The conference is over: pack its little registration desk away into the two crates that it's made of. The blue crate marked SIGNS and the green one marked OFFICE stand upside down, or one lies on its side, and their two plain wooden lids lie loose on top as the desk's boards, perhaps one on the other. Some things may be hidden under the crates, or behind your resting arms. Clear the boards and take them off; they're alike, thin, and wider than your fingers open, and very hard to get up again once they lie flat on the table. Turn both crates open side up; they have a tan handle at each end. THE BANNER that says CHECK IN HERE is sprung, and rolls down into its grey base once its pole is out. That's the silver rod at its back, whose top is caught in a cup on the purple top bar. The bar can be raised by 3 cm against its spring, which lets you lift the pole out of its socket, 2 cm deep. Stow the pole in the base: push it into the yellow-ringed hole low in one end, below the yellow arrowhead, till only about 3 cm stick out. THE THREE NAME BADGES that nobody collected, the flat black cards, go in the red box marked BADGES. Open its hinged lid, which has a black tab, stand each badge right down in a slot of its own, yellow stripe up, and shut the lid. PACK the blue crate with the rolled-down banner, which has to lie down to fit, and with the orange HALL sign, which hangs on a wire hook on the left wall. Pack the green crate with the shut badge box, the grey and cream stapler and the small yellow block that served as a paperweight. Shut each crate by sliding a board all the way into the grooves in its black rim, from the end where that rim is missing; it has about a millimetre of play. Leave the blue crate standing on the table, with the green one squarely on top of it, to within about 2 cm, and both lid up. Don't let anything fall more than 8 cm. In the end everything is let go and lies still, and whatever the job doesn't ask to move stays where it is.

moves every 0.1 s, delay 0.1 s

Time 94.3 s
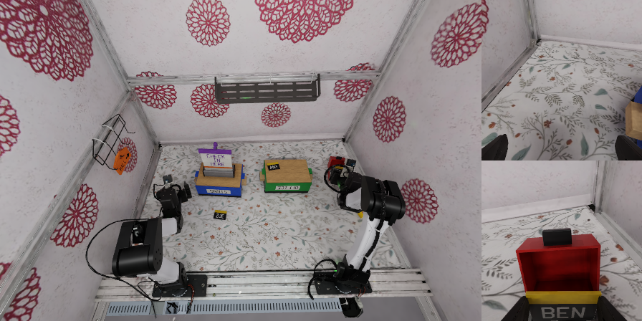C551 R620714408515528595598509482057 L415703380474534590596501528093

R501501500499500497500
R500503500498500496500
R500504500497500496500
R499506500497500497500
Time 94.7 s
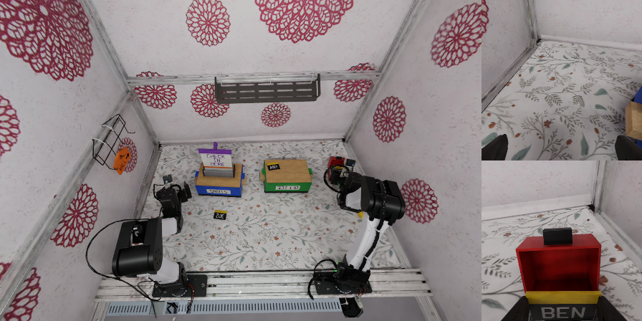C551 R620715408516529594598506482057 L415703380474534590596501528093

R499507500497500497500
R499507500497500498500
R498508500496499498500
R499507500497499499500
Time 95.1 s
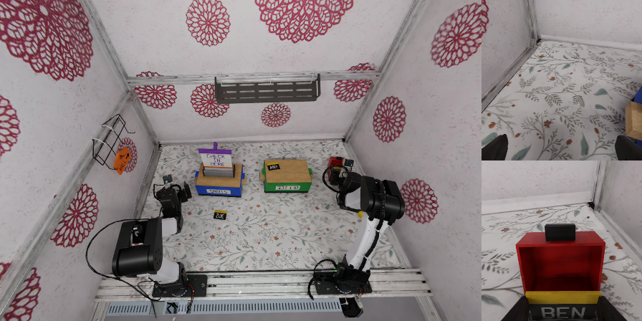C551 R619716408517530594598503482057 L415703380474534590596501528093

R499506500
R499506500
R499506500
R499506500
R499506500
R499506499
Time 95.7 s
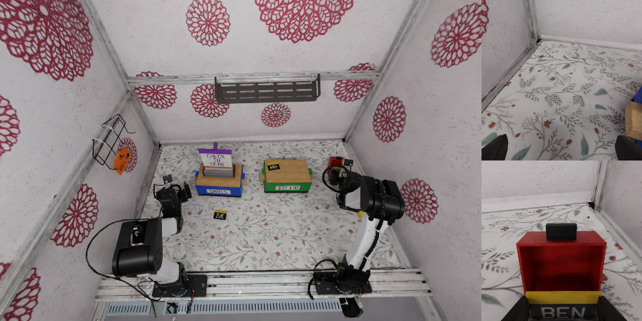C551 R619716408517530594598502482057 L415703380474534590596501528093

R500500500500500500500
hold
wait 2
R500500500500500500516
R500500500500500500516
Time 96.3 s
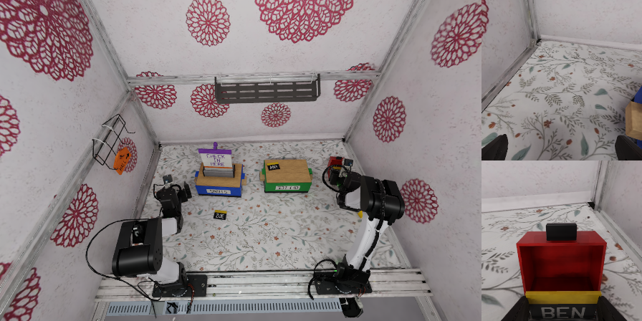C551 R619716408517531594598502482062 L415703380474534590596501528093

R500499500500500500511
R500496501
R500494502
R501493502503500499500
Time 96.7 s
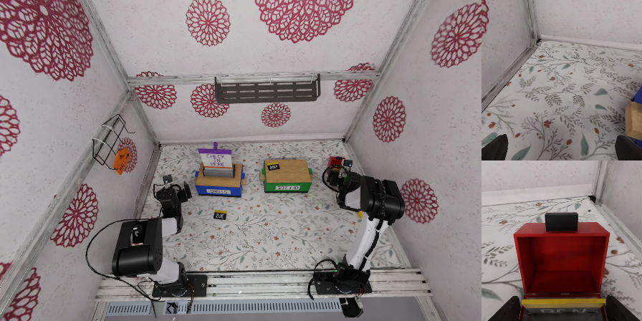C551 R619718407516534593598502482072 L415703380474534590596501528093

R500485496504500499500
R499478490504500499500
R497464483504500499500
R497451480504500499500
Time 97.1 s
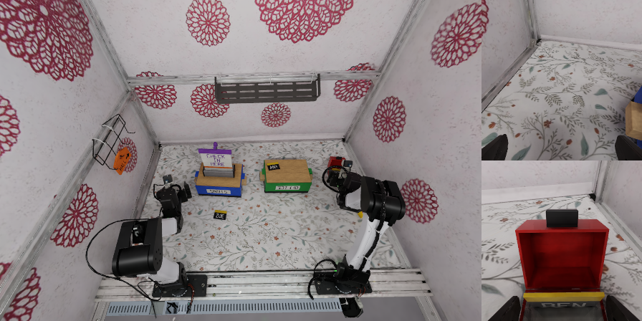C551 R618714404516534592598502482072 L415703380474534590596501528093

R498438483505500499500
R499436485503500499500
R496439489
R493444492497499501500
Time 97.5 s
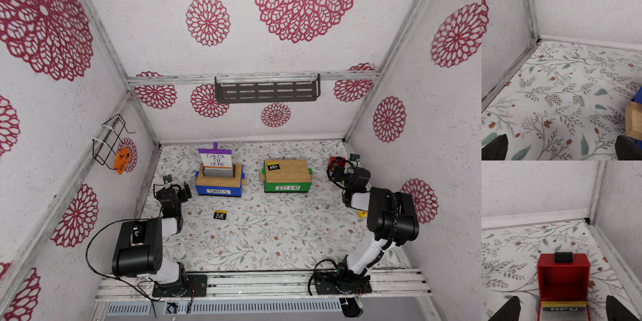C551 R617692400517529594598501482072 L415703380474534590596501528093

R481459499494498502500
R468473502491496502500
R465490501489496502500
R464501500488497502500
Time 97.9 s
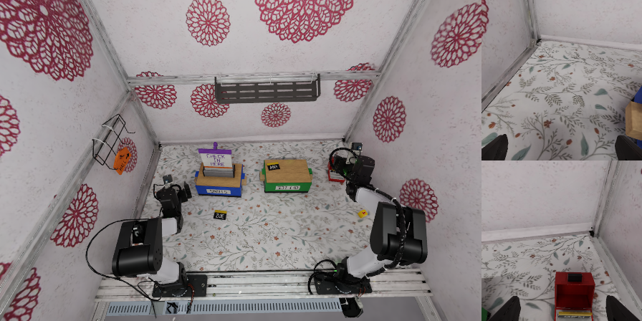C551 R607683402511537592599500488072 L415703380474534590596501528093

R466501500489498502500
R462496501490498502500
R471491502494499502500
R472490502495499502505
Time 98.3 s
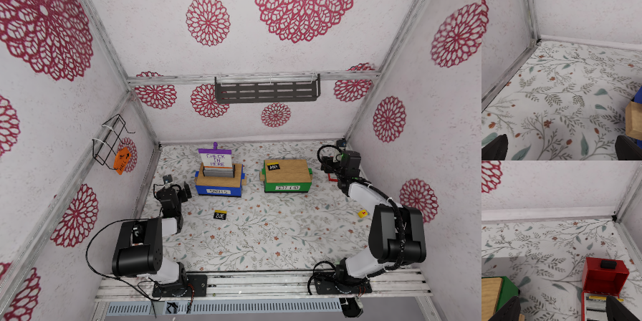C551 R595684402506547588600499494072 L415703380474534590596501528093

R470493502494500502505
R462493504493499502500
R470493505495499503500
R472499505493500503500
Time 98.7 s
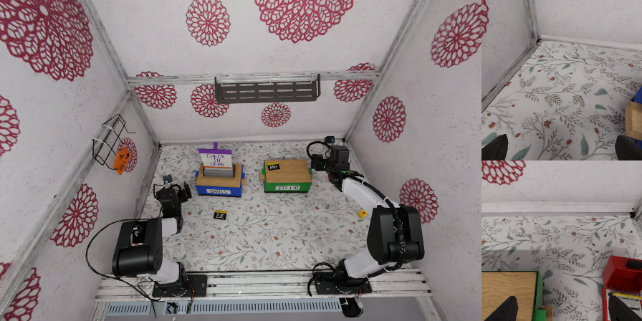C551 R582681403501553585600498499077 L415703380474534590596501528093

R471505505490500503500
R462505506489499502500
R468503505492499502500
R471504503492500502500
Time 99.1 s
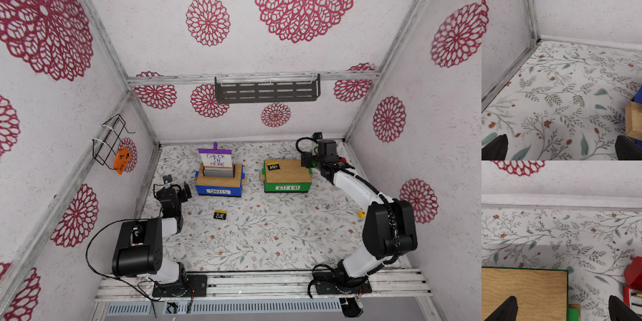C551 R570682404497562579600499504077 L415703380474534590596501528093

R470505503490500502500
R462504506490499503500
R469503505492500503500
R470504503491500502506
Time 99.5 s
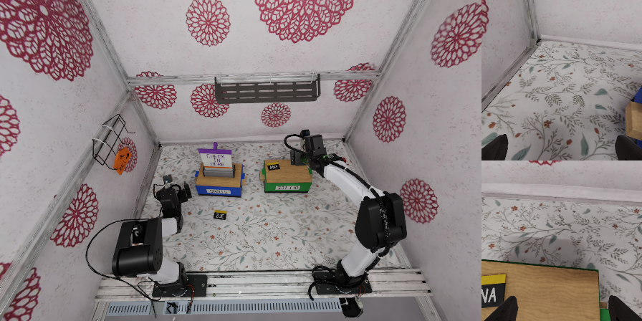C551 R559682405493568573600500509077 L415703380474534590596501528093

R469505504490500502506
R461504506489499502500
R469505503491499502500
R471508501490500501500
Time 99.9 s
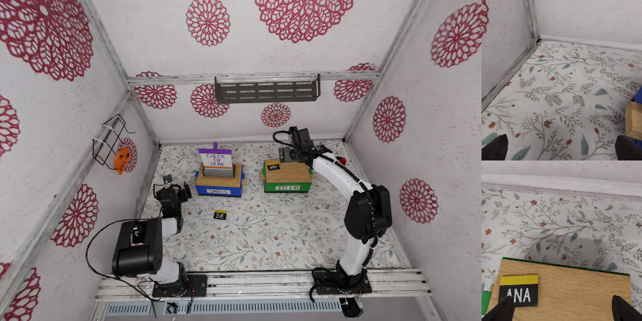C551 R547681407490574567599502513082 L415703380474534590596501528093

R474510501489500501500
R471508504490500501500
R474509502491500501500
R481510499492500501500
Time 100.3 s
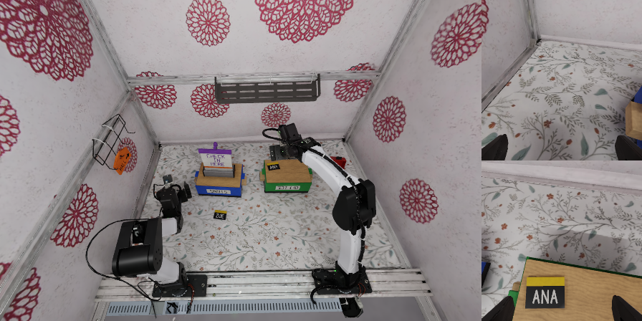C551 R538682408489579560599502516082 L415703380474534590596501528093

R489513499490501500500
R493516499489501499500
R494517500489502499500
R494519498489501499500
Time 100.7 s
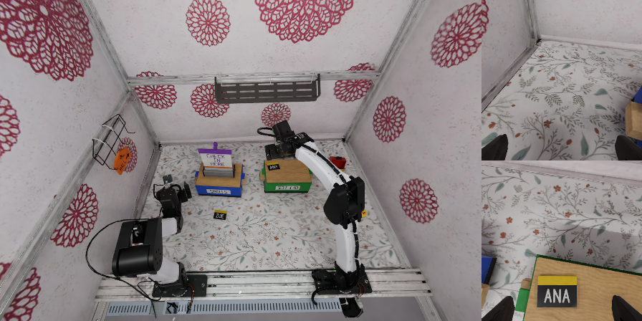C551 R535683409490584553599501516082 L415703380474534590596501528093

R495517497490501499500
R496516497491501500500
R497516497491502499500
R498516498492502499500
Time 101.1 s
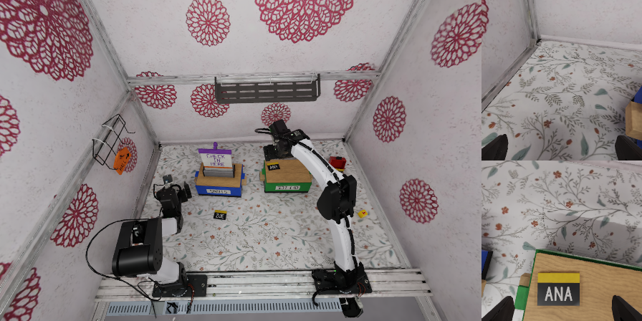C551 R534686408493588546599500516082 L415703380474534590596501528093

R498513499494502500500
R498512498495502501500
R498508499497502501500
R497506501498502502500
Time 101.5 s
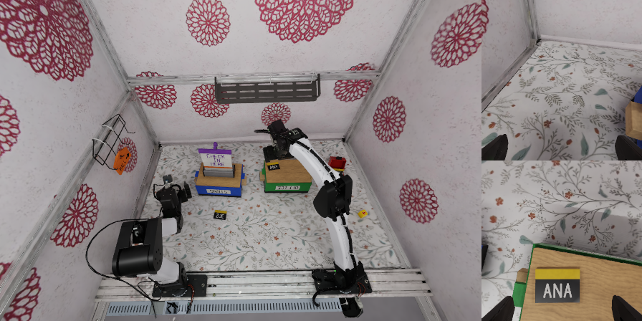C551 R535688407494590542599499516082 L415703380474534590596501528093

R496506502
R496507503
R496508503
R496508503
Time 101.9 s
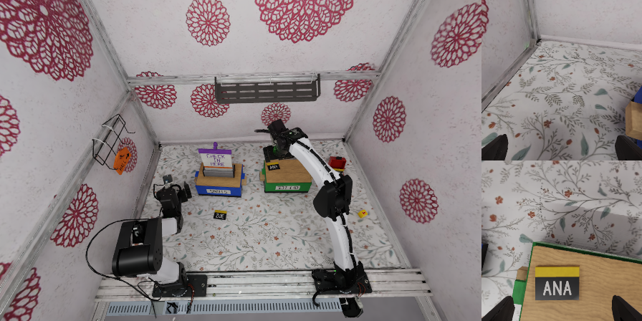C551 R535688407495591542599498516082 L415703380474534590596501528093

R496508503
R496508503
R496507503
R496508503
R496507503
R496507503
R496508503
R496508503
R496507504
R496507504
R496507503
R496507503
R496507503
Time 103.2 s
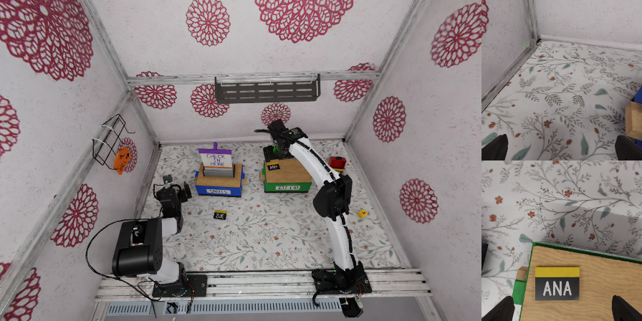C551 R535688407495591542599498516082 L415703380474534590596501528093

R496507503
R496508503
R496507503
R496507503
R495512503
R495521502
R495530501
R495528500
R494508504504501504500
R492490508507501506500
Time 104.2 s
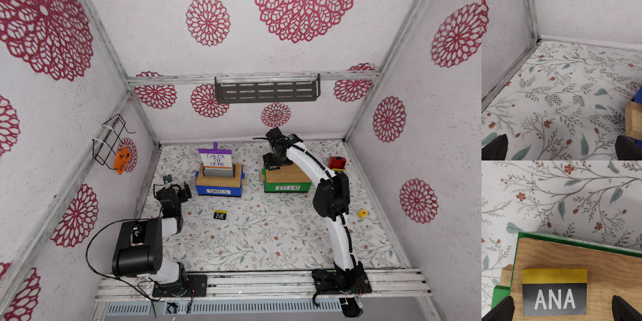C551 R535701405498594535599496516082 L415703380474534590596501528093

R493482509508501506500
R494482506506501505500
R495485504505501505500
R496488502504501504500
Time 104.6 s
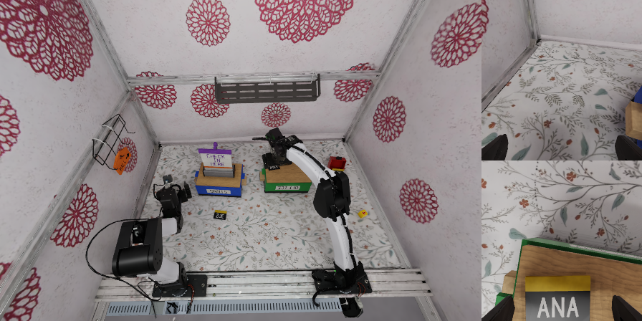C551 R535700406496592538599498516082 L415703380474534590596501528093

R496488502504501504500
R496488502503501504500
R496488502503501504500
R496488502503502504500
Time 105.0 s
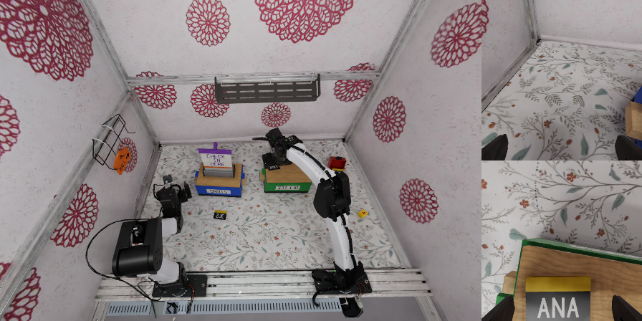C551 R535700406496592539599498516082 L415703380474534590596501528093

R496488502503501504500
R496488502503501504500
R496488502503501504500
R496488502503501504500
R496488502503502504500
R497488502503502503500
R497490503503501503500
R498492503503501502500
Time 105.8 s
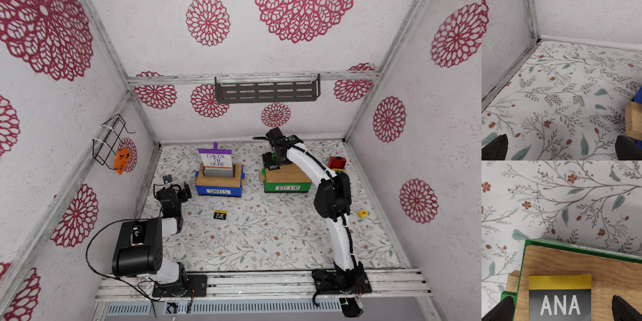C551 R534699406495592539599499515082 L415703380474534590596501528093

R498493503503501502500
R498493502502501502500
R498494502
R498494502
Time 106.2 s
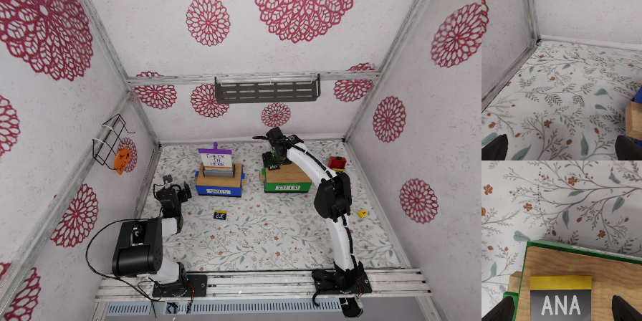C551 R534698406494592540599500515082 L415703380474534590596501528093

R498494501
R498494501
R499494502
R499494502
R498499502
R498503502
R498506502
R499507501
R499505501
R498504502
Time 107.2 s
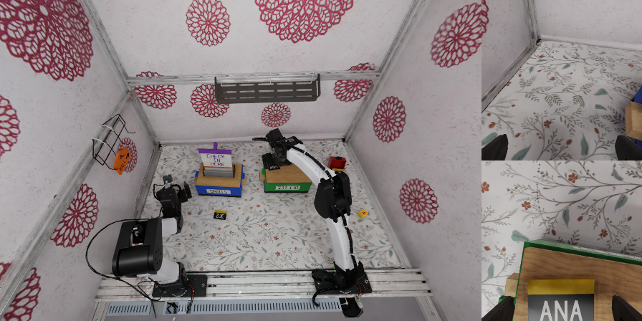C551 R534701406494592539599500515082 L415703380474534590596501528093

R498504502
R498505502
R498504502
R499503501
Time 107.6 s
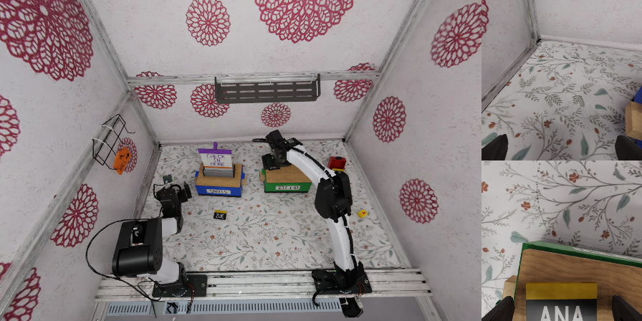C551 R534702407494591541599500515082 L415703380474534590596501528093

R499503501
R499503500
R499503501
R499503500
R499503500
R499503501
R499503501
R499503501
R499503501
R499503500
R499503500
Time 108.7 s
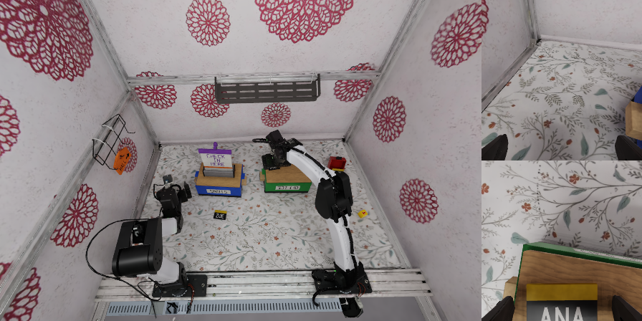C551 R534702407493591541599500515082 L415703380474534590596501528093

R500503499
R500503499
R500503499
R500503499
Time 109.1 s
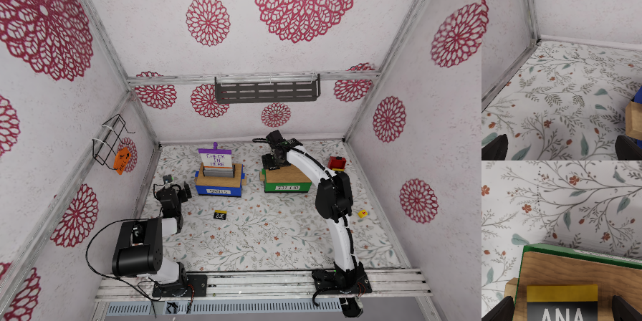C551 R534702407493591542599501514082 L415703380474534590596501528093

R500503499
R500503499
R500503499
R500503499
R500503499
R500503499
R500503499
R500503499
R500503499500500499495
R500503499500500499495
R500503499499500500490
R500503499499499500490
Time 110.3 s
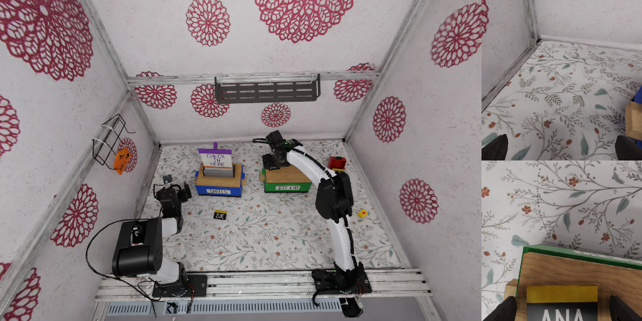C551 R534702407493590543599501514075 L415703380474534590596501528093

R500503498499499500490
R501503498499499499490
R501503498499499499490
R501503498498499499490
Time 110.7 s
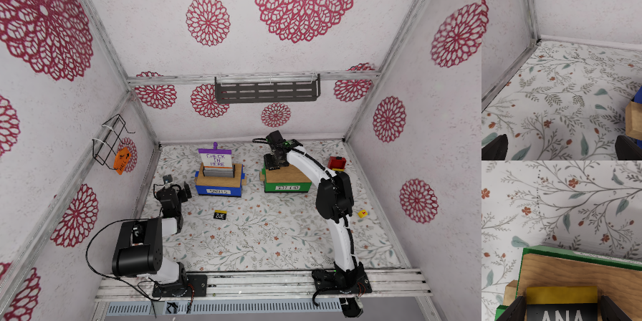C551 R534702407493590543599501514060 L415703380474534590596501528093

R501503498498499499490
R501503498498499499490
R501503498498499499495
R501503498498499499495
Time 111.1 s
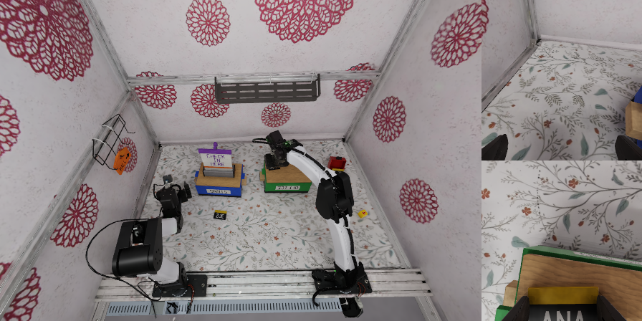C551 R534702408493590543599501514057 L415703380474534590596501528093

R501488497498499499495
R501474497498500499505
R500461500500500500500
R501459501502500500500
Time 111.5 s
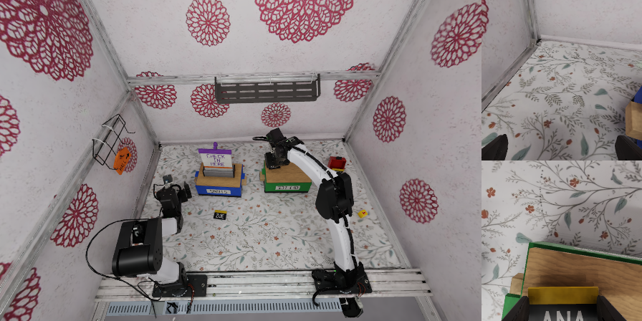C551 R533694407492590543599502515057 L415703380474534590596501528093

R507473497507502502500
R512487494512504504500
R532493487510514504500
R547477492513523505500
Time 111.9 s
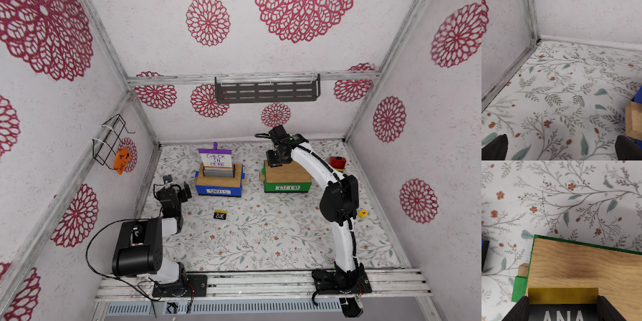C551 R536694400493590542599502513057 L415703380474534590596501528093

R559467496513531505500
R572473493509537503500
R576482488505539501500
R576490482502539500500
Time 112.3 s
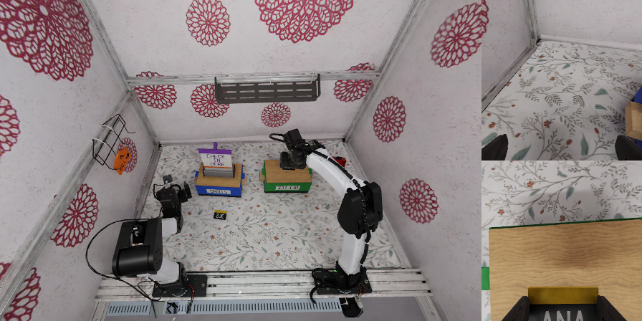C551 R555687396503587548598506483057 L415703380474534590596501528093

R576494477499538499500
R578493473499538499500
R578492472499538499500
R578492470498538498500
